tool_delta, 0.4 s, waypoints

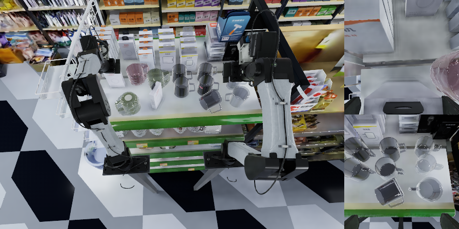R 239 531 461, -4 77 64, 100 1 6, 92. L -323 688 630, 0 83 56, 100 0 0, 91. Camera 827, -1 88 47, 100 1 0

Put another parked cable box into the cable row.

R500500500500500500500 L486502518500498500501
